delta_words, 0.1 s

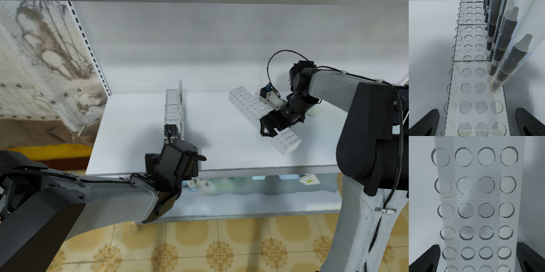R 243 544 440, -15 96 22, 85 1 53, 90. L -79 535 316, -6 62 79, 100 3 6, 90. Camera 572, 2 80 59, 100 -2 0

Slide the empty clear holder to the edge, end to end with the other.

R right 0 tipaway 0 close 7 L right 0 close 7
